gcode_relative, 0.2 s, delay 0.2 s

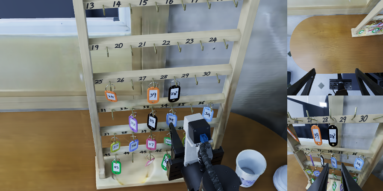R 452 -73 272, 97 26 1, 26 -97 0, 30. L 272 278 321, 48 1 -88, 1 -100 -1, 93. Camera -4 4 949, 62 -1 -78, 0 -100 1

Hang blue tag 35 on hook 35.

T1 G91 G1 X5.2 Y1.3 Z2.3 A0.0 B0.0 C0.0 S30.2
